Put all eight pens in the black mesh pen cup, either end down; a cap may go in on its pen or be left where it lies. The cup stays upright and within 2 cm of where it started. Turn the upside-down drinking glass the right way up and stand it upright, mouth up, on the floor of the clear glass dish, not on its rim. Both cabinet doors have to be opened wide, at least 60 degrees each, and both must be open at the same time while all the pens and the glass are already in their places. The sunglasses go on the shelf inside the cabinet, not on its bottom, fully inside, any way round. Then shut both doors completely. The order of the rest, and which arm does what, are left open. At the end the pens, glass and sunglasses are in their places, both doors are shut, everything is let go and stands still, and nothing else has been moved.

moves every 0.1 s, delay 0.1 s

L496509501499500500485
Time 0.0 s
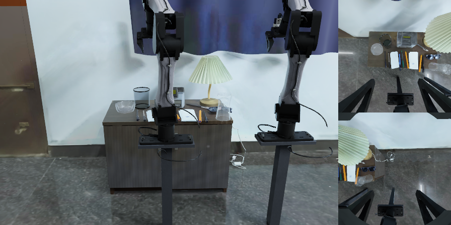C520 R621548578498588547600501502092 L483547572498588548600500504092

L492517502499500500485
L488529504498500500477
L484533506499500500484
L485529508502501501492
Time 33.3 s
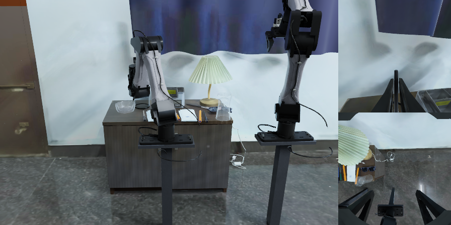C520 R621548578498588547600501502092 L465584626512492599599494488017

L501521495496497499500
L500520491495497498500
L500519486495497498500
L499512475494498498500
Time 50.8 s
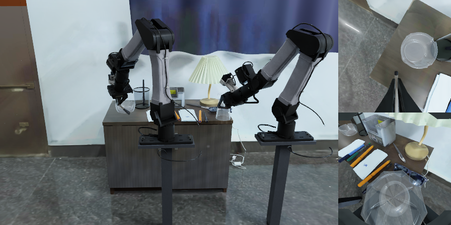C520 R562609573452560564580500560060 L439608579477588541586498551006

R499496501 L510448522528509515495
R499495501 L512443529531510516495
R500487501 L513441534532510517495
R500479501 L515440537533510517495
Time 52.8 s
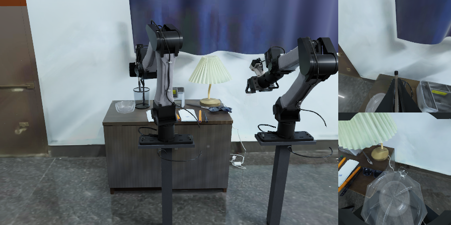C520 R596594580474561575595501532060 L461572608477512597597503523006

R508490502502500501490 L502473502513500506495
R507490502502500501490 L502474501512500505495
R506490502502501501490 L502476501511500505495
R506490502 L502477500510500505495
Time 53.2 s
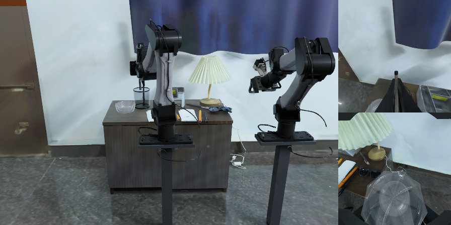C520 R600594580475560576595501530060 L462569609478506597597503522006

R507491502501501501490 L502477500510499505495
R504491502 L501479499509499504495
R501491502 L500480499509499504495
R498491501 L498481498508499504495
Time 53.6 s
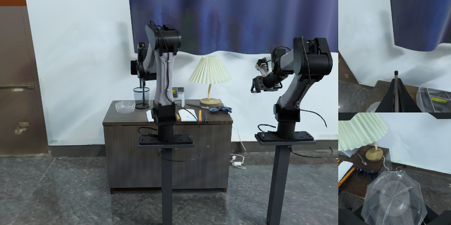C520 R602594581477560577596501528060 L463568610478504598598504522006

R499491501 L499482498508499504495
R499491501 L499482497507499503495
R499491501 L499482497507499503495
R499491502 L499484497506499503495
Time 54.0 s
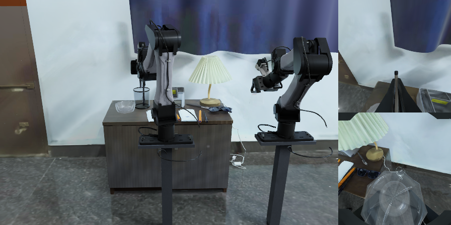C520 R602594580476560576596501529060 L463567610478502598598504522006

R499492502 L499486498505499503495
R500496501 L499490498504499502495
L500493498
L500496498
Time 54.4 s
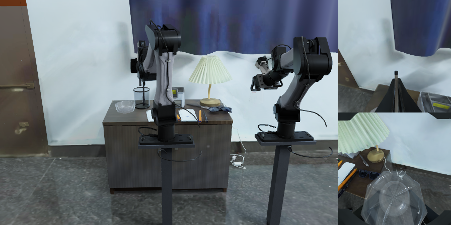C520 R602592581476559577596501529060 L463564610477497597597505523006

L500497499
L500498499
L500498500
L500498500
L500498500
L500498500
L500498500
hold
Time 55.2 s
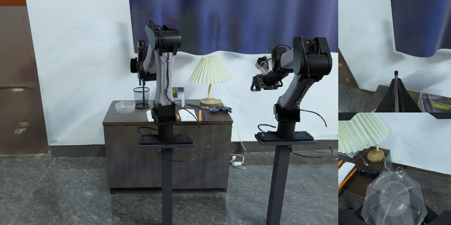C520 R602592581476560576596502529060 L463564609477496597597505523006

hold
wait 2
L500500509500500500509
L499501517
L498503532
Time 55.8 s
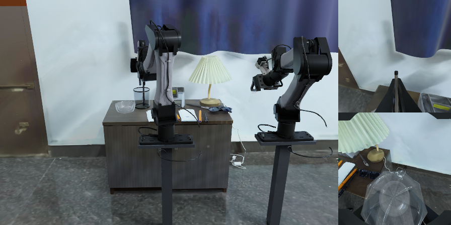C520 R602592581476560577596502529060 L463563610477496597597505523006

L497507544
L497508536
L498511527
L497512522
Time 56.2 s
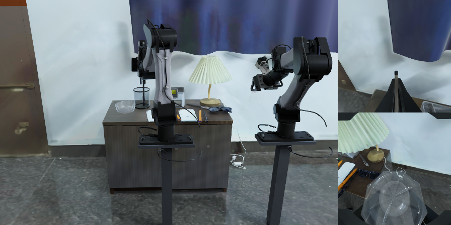C520 R602592581476559577596502529060 L463565619478497597597505523007

L497517519
L498522514
L498523508
L499525505
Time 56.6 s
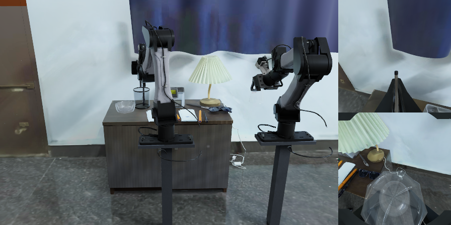C520 R602592581476559577596502529060 L462570623477498597597505523007

L500532504
L500540503
L500543501
L500541500
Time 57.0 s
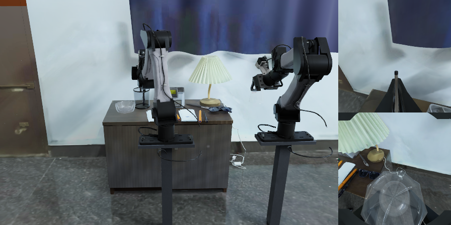C520 R602592581476559577596502529060 L462577625477496597597505523007

L501532499
L501526498
L501522497
L500519498
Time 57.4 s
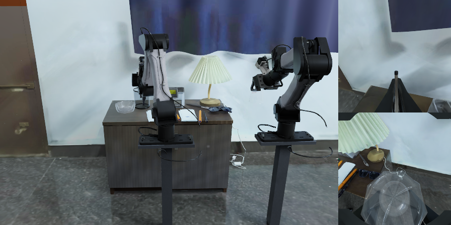C520 R602592581476559577596502529060 L462585625477495597597505523007

L500516498498500500514
L500516498498500500514
L501517497497500500508
L501517495497500499500
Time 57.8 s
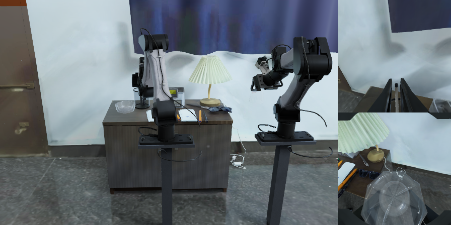C520 R602592581476559577596502529060 L462584624477493597597505523020

L504513482496500499500
L508506470496500499500
L507501474
L514485477498501500500
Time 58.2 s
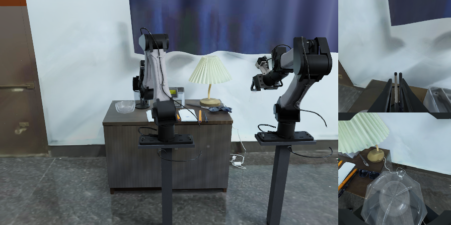C520 R602592581476559577596502529060 L463588619477498597597505523020

L520483478495502499500
L524490475491502498500
L530497477487503497500
L533510480481502496500
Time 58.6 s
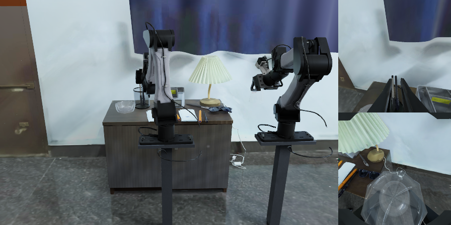C520 R602592581476559577596502529060 L469576611479495598598505521020

L536519479476502495500
L524526485478501496500
L522535483477500497500
L525543481474500496500
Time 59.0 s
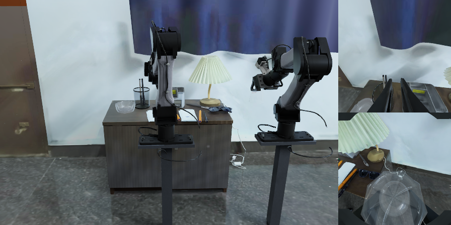C520 R602592581476559577596502529060 L481569605484503599599505516020

L536539477473501496500
L524530480479500497500
L520534480479498497500
L522538480477498497500
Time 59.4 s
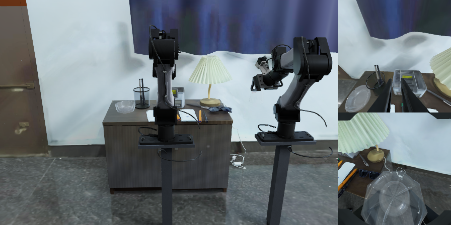C520 R602592581476559577596502529060 L491574600488519598599507511020

L531534477477500497500
L522524483483499497500
L518521483483498497500
L521522482482498497500
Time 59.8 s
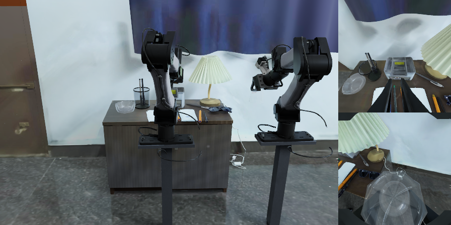C520 R602592581476559577596502529060 L501581594491535593600508506020

L531522479480500497500
L520516484485498498500
L517519483484497498500
L519522480483497498500
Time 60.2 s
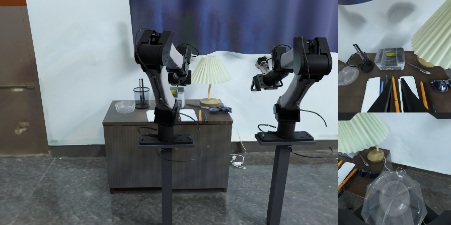C520 R602592581476559577596502529060 L510586588495548587600507501020

L529524478480499498500
L531528477479499499500
L528534476477498500500
L525536475477498500500
